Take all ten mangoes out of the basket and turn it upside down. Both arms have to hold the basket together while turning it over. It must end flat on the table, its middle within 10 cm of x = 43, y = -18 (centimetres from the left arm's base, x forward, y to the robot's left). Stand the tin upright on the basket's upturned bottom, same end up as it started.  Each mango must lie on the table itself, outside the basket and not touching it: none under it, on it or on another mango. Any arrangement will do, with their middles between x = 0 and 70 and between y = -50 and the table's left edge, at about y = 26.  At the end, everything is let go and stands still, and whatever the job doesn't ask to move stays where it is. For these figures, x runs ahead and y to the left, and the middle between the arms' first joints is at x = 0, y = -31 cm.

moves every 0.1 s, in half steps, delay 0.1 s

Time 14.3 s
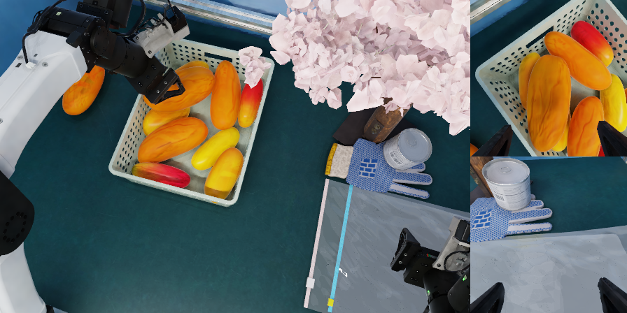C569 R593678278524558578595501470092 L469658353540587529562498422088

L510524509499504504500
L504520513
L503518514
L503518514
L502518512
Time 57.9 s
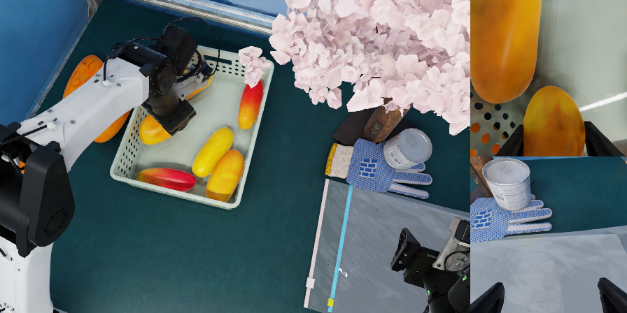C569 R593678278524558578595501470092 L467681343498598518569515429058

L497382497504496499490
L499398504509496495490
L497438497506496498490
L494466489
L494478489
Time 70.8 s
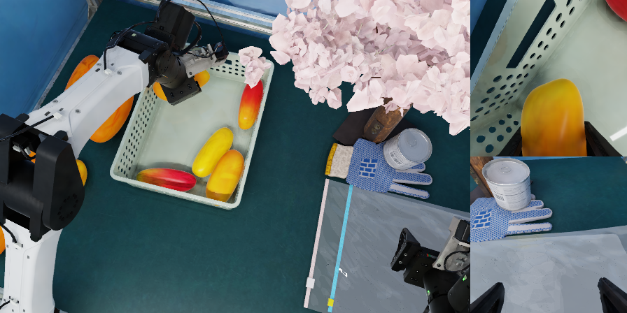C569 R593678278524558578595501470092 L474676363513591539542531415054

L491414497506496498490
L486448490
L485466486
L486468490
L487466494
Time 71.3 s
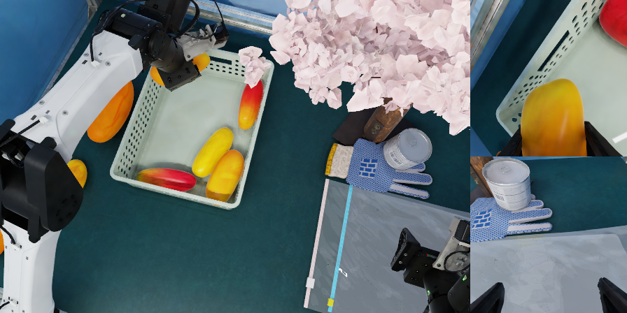C569 R593678278524558578595501470092 L475667364514590541542532415054

L490464495
L491464499
L492466501506498498490
L493476504
L492492503
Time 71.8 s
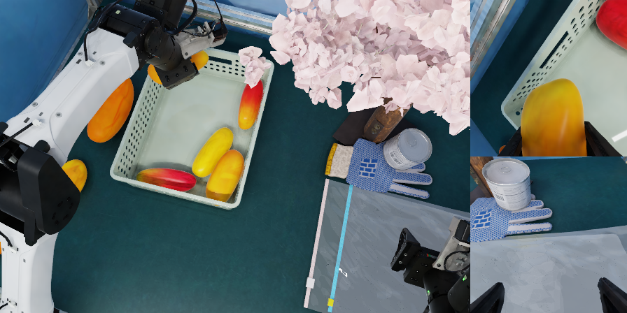C569 R593678278524558578595501470092 L474662363514590542542533416054

L494506502
L496512501
L498512501
L500512500
L498512501
L500510500
L500510500
L500510500
L500510500
L500510500
L500510500
L500510500
L500510500
L500510500
L500510500
L500508500
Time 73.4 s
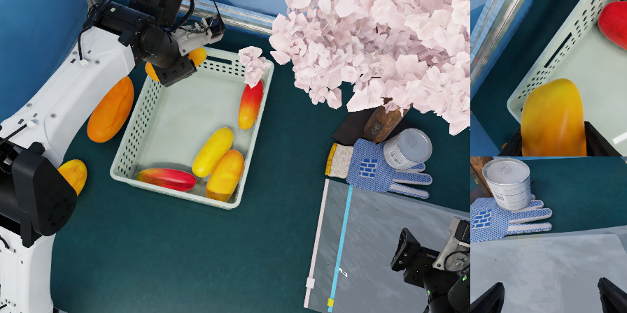C569 R593678278524558578595501470092 L474661364514589543543533416054

L501506502
L501506502
L501504502
hold
hold
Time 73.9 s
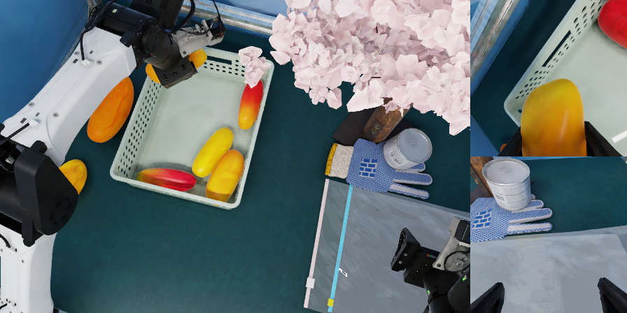C569 R593678278524558578595501470092 L474662364514590542543533416054

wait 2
L492476482502506499490
L482456464502510499490
L470442441502516499490
L466412431509520497490
L466396425513522494490
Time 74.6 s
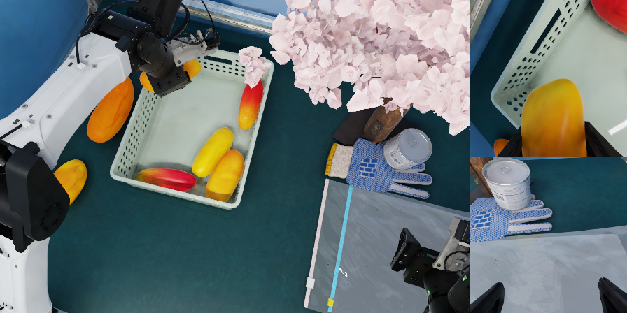C569 R593678278524558578595501470092 L469664358512592538541530414054

L483412449514520491490
L482436447510520492490
L477460438504522494490
L466470418501524497490
L475458437505522496490
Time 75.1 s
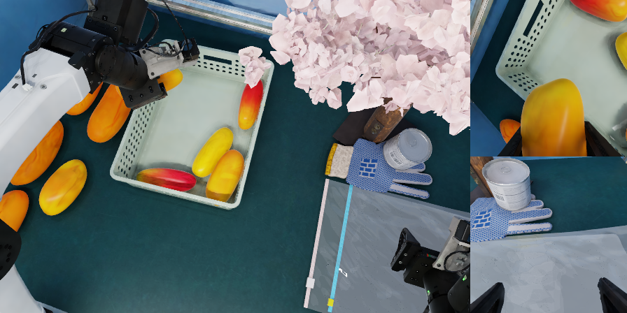C569 R593678278524558578595501470092 L462655346516591539534532412054

L477454438508522493490
L477460432508522493490
L468474416504524494490
L475472432504520494490
L476470434506522494490
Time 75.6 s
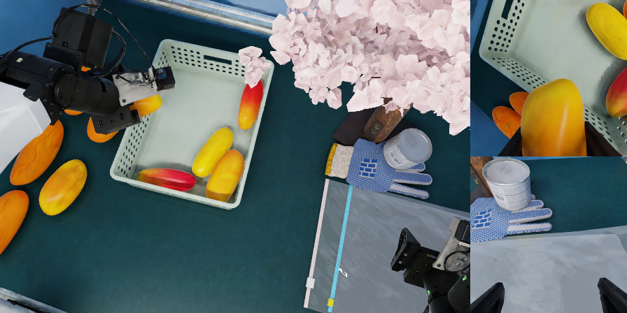C569 R593678278524558578595501470092 L454653333519591537527531409054

L476476428504524494490
L469484413503526495490
L478480429503522495490
L479480425503526495490
L479486418501528496490
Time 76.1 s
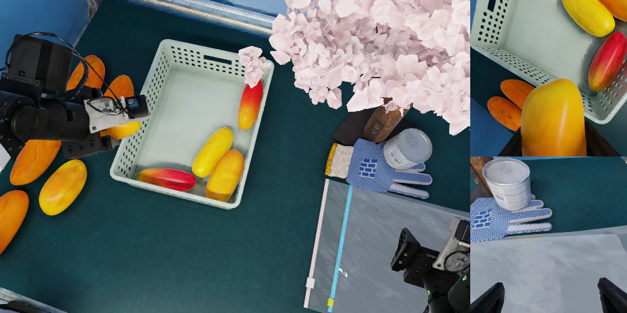C569 R593678278524558578595501470092 L446651322523590537520533408054

L469492403499530496490
L480488416499528496490
L482492415501532496490
L483500411498536494490
L476508398498540494490
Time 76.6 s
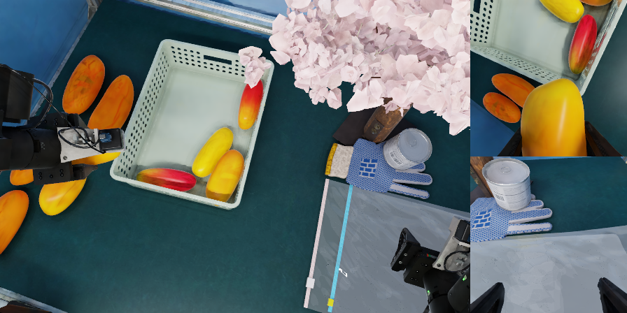C569 R593678278524558578595501470092 L439650309527590535510534406054

L487502416500536494490
L488512422503532495490
L483526424504528494490
L478534423504524494490
L483546436507520496490
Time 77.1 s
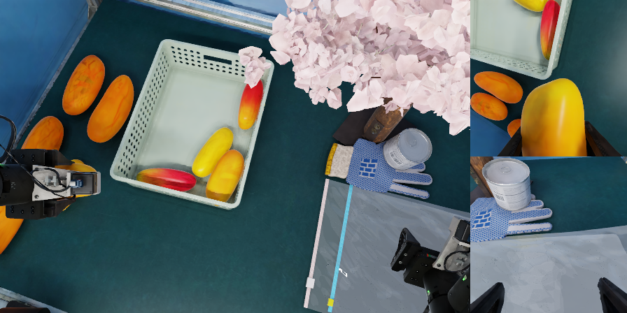C569 R593678278524558578595501470092 L430655296531590532499534406054

L490556451509520495490
L493568460509518495490
L492570471511514494490
L497568480511514496490
L497568484513512496490
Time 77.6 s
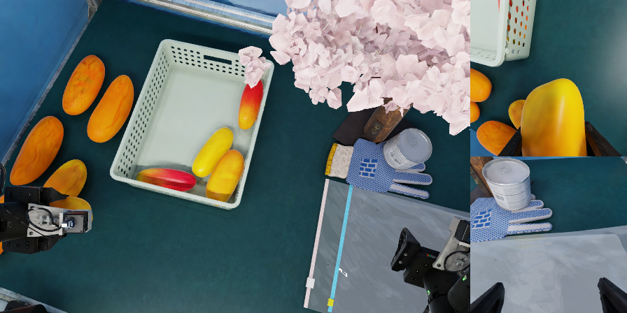C569 R593678278524558578595501470092 L424670287531590531496534406054

L504540492513512496490
L507542496511508494490
L512550498508506493490
L513544494504506492490
L513538489499506492490
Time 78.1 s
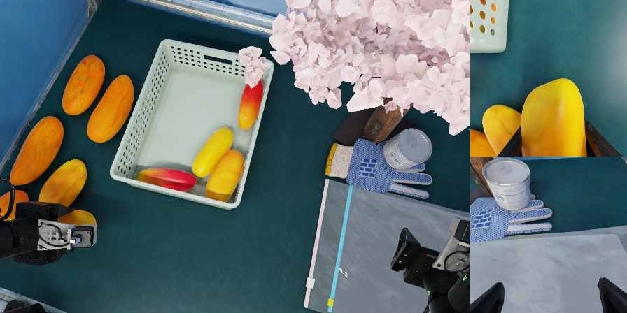C569 R593678278524558578595501470092 L423683284531590531496534406054

L515526493502506493490
L518520485499506492490
L521512480497506491490
L519500481497506491516
L521498476494506489516
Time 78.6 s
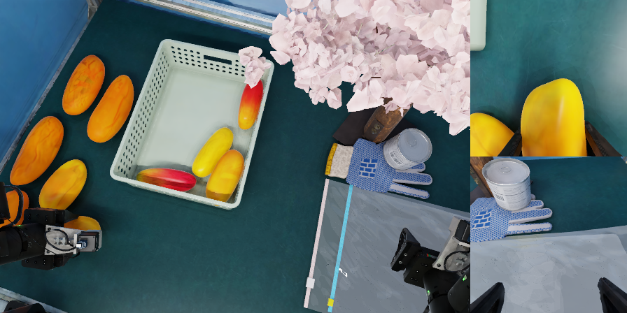C569 R593678278524558578595501470092 L423688283531590530496533406054

L522482465490508489515
L521468455485508488500
L516438454485504488500
L513412464487500487500
L518384485492490488500
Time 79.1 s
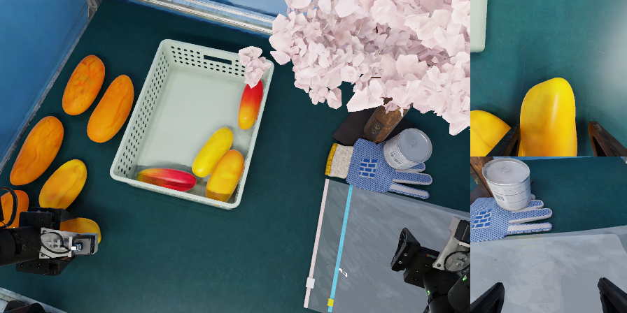C569 R593678278524558578595501470092 L422683280532591527497529404069

L529372499494482487500
L559380520495474485500
L584394535492470484500
L588432536487456481500
L572456539487442479500
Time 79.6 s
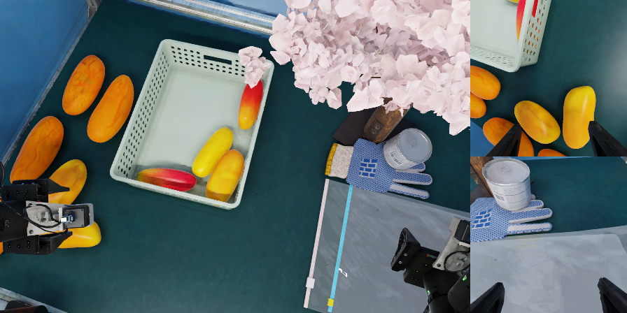C569 R593678278524558578595501470092 L430660288533588533506533406069

L564476540486434477500
L565476548490434478500
L571474554493438479496
L576474557497442478500
L558476546500454481500
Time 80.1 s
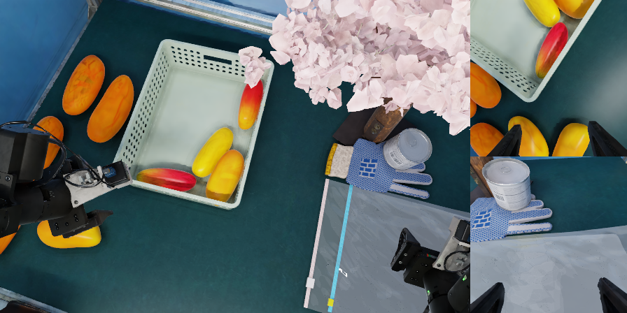C569 R593678278524558578595501470092 L445658295531589534537521410067

L558478546501456483500
L565476548499456484500
L561476543499464485500
L565478544499462484500
L567480543498458482500
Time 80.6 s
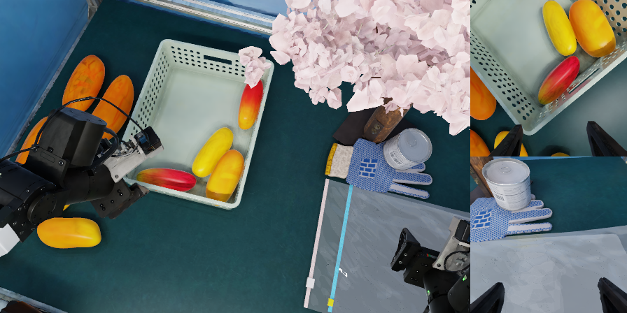C569 R593678278524558578595501470092 L457659302528589536559514421066

L554480535499466485500
L560482535499464484494
L559484537499460484494
L572486545501464485500
L571492542502470487500
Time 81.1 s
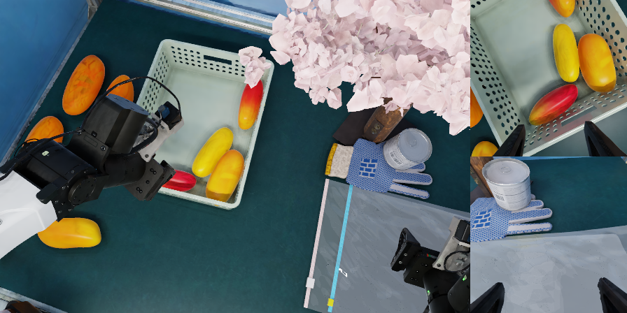C569 R593678278524558578595501470092 L468660309526589538576506435060

L559490537503476489500
L548486530503480491500
L540486525504486492500
L535490518504492494500
L530494513505496496500
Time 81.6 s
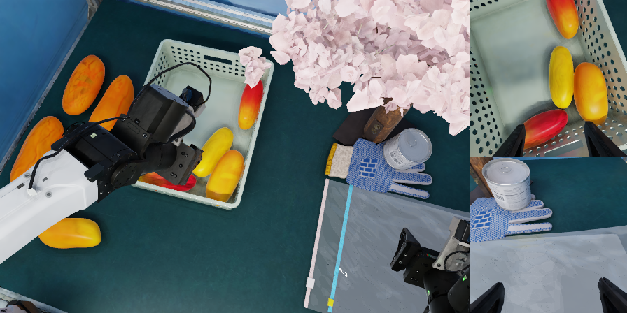C569 R593678278524558578595501470092 L478662315524589539584501446060

L527494510
L526490508
L527488510506502498500
L527488510
L524488509
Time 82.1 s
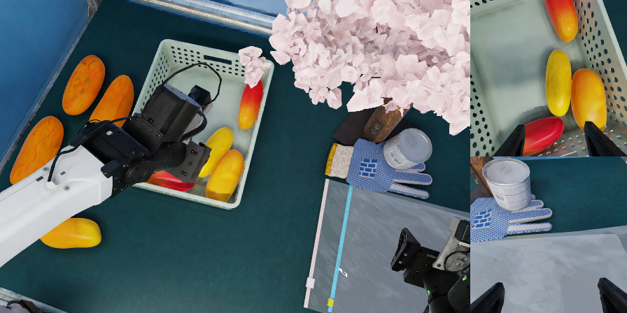C569 R593678278524558578595501470092 L481664317524589539585500447060

L518488504
L516484503
L514482504
L513482502
L513482502
L513482502
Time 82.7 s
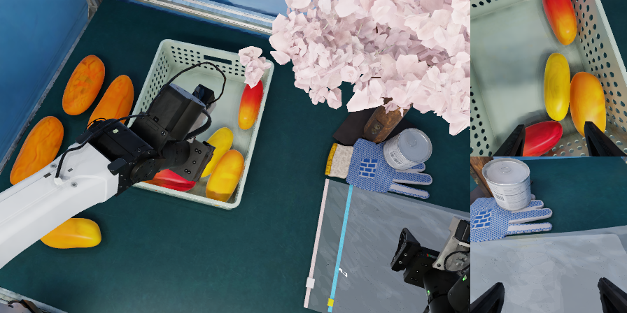C569 R593678278524558578595501470092 L482665317524589539585501447060

L511484501
L504490501
L500496500
L498496501
hold
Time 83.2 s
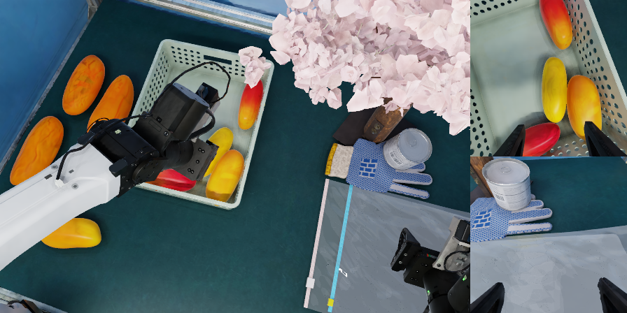C569 R593678278524558578595501470092 L484663318525588541585501447060

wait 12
L498508518503500495527
L494520538506500494527
L500548544506500494515
L504582543
L510600530
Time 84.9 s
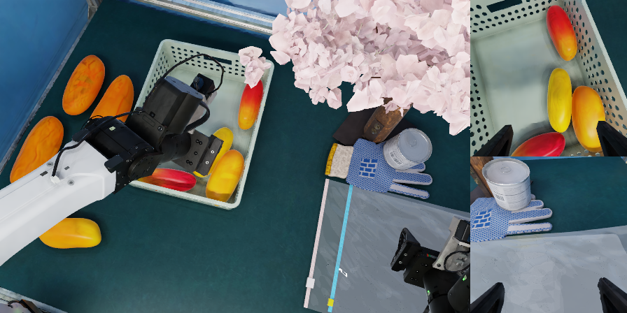C569 R593678278524558578595501470092 L484663323527584546585501448086

L510614522492502503500
L506610519492502503500
L504598518492502503500
L503592514492502503500
L501584508492502503500
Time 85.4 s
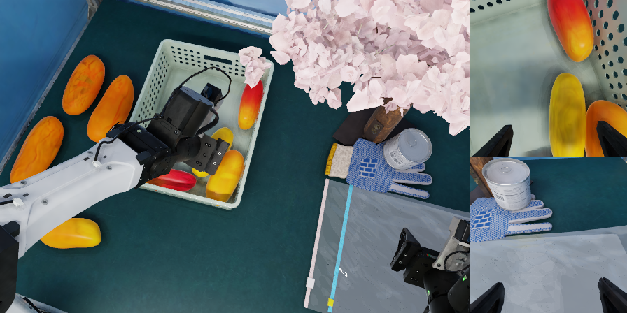C569 R593678278524558578595501470092 L486678327526586545586502448086

L499582504492502503500
L495570497491502503500
L490560491489502506500
L488552483487504506500
L488550483487504506500
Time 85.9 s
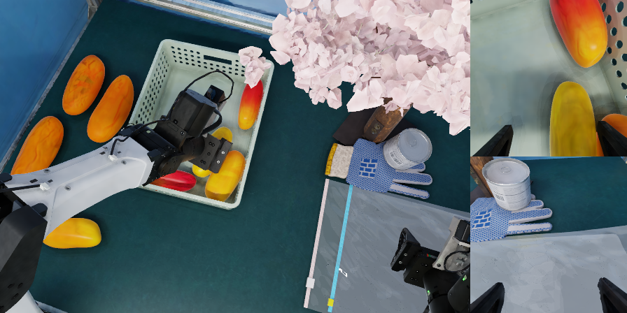C569 R593678278524558578595501470092 L487684330526585546586501449086

L487552479487504506460
L484554478485502507460
L477538468482502510460
L471520459480502511460
L468490454480502511460
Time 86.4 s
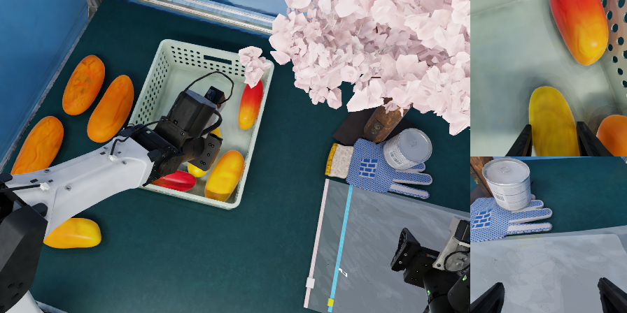C569 R593678278524558578595501470092 L486684329525586545586502448043

L468460454480502511460
L478426465485502507460
L487404481491502503460
L497408492496502499490
L501426497497502499490
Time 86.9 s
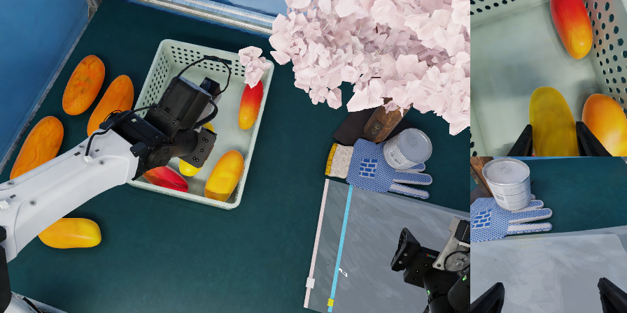C569 R593678278524558578595501470092 L484670327524587542586502448042

L497468492
L494498487492502503490
L490514484491502503490
L492514488492502503490
L494512489494502502490
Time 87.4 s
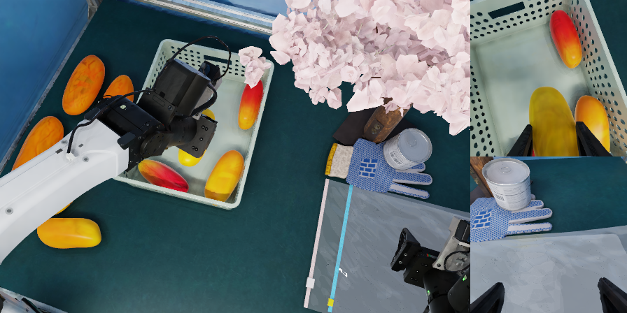C569 R593678278524558578595501470092 L485662327524587543586502448042

L495510491494502502490
L495510491
L496508493
L496508495
L497506497
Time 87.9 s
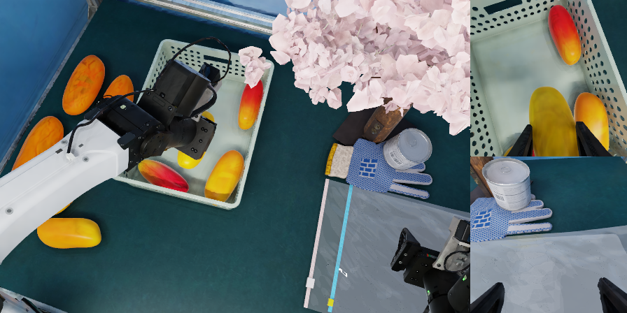C569 R593678278524558578595501470092 L485662326524588542585501448042

L496506499
L496504501
hold
hold
hold
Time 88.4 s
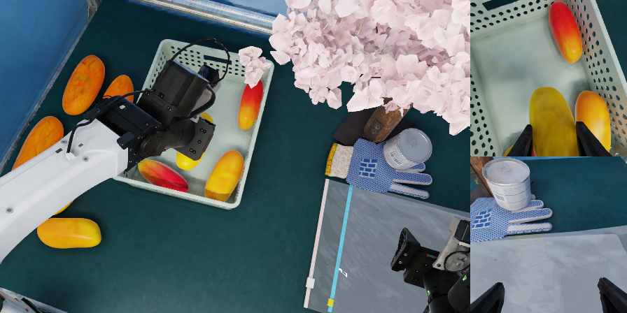C569 R593678278524558578595501470092 L484663326524588541585501448042

hold
L492490475498498501490
L482478451
L475472426
L474468416500496500490
L479474412
L477488413499494503490
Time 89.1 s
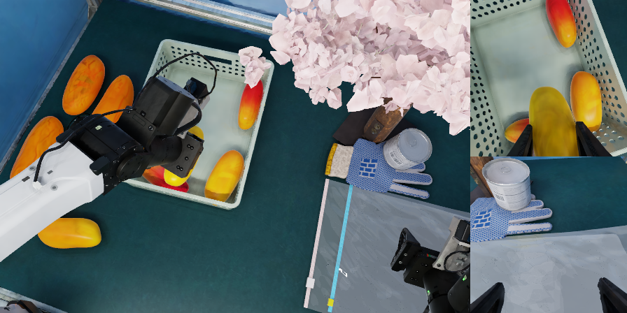C569 R593678278524558578595501470092 L480659315525588540585500447042

L471496415499492504490
L469500415499490504490
L477500444499490504490
L475502445499490504490
L473506439499490504490
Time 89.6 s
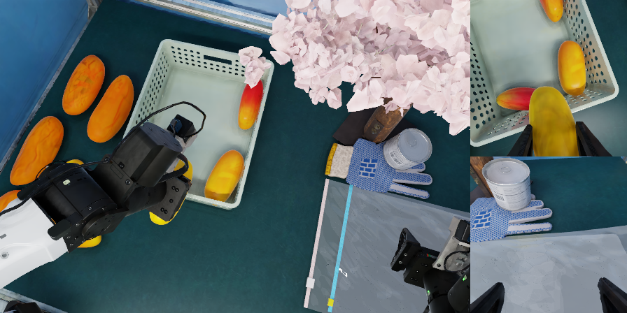C569 R593678278524558578595501470092 L475656299525588540585500447042

L466510418497490505490
L475502443499490504490
L473502446501488504490
L471508440501488504490
L468514424501490504490
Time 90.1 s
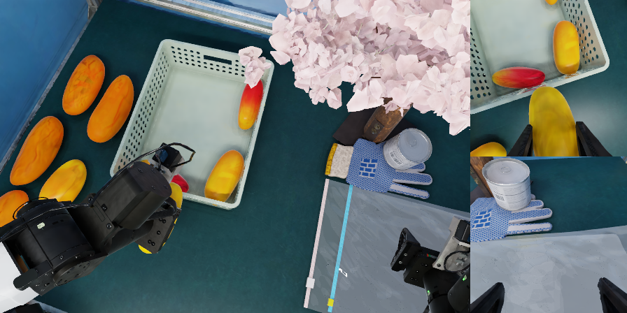C569 R593678278524558578595501470092 L471656286525588540585500448042

L469516422503490501490
L475522426504488499490
L476528436504488499490
L485544448505488496490
L490558459505488496490
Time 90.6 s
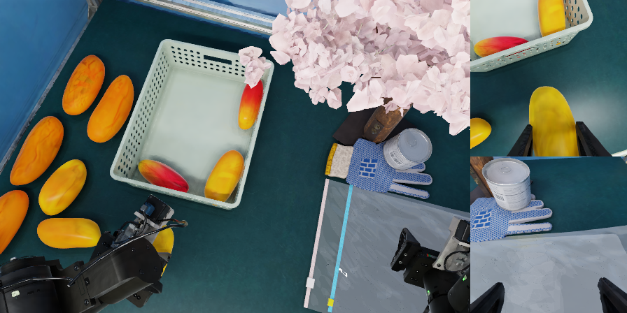C569 R593678278524558578595501470092 L468660269528587540584498446042

L499562465506490494490
L506564475506492492490
L511564484507492489490
L513562489508494491490
L511564496506496494490
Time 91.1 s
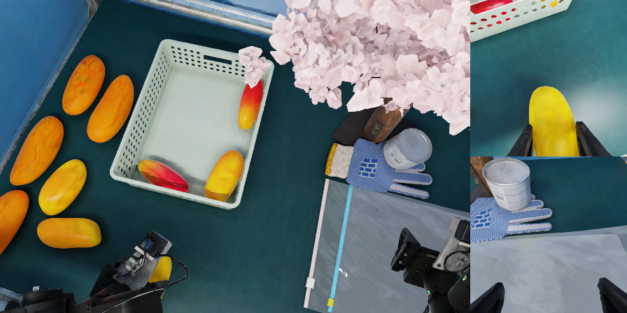C569 R593678278524558578595501470092 L465676259528588539583498445042

L511564501507496496490
L504558505506496500490
L500548506507496502490
L496532506505496503490
L484530501501496510490
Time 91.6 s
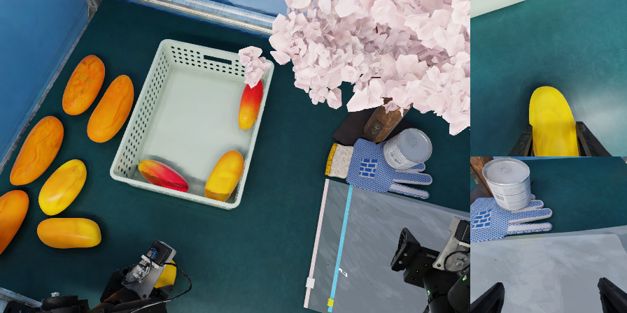C569 R593678278524558578595501470092 L467685259531586541583497445042

L471530495499498515516
L461530492496498520516
L449516487496496525515
L449492486496496525500
L472446484498500513500
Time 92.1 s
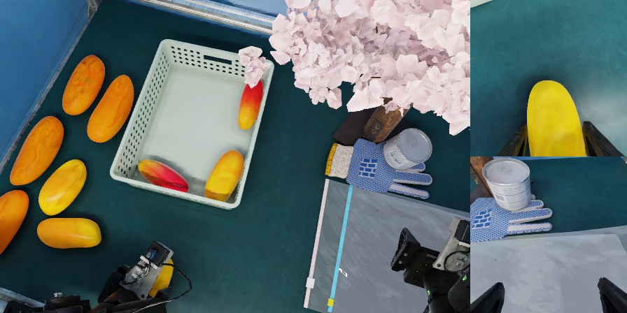C569 R593678278524558578595501470092 L462688259525588541584502445056

L493410485500504506500
L519392513494504502500
L531392542489502504500
L531418561484500508500
L534442558482506510500
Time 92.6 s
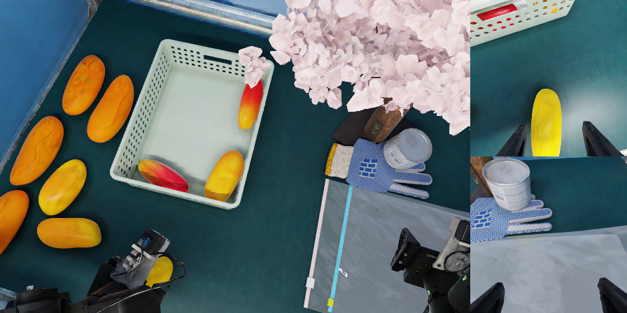C569 R593678278524558578595501470092 L466669262528588539585496447056

L533464548480512511500
L526478527484512508500
L531476536484510503500
L534478545482506504500
L541474564479500505500
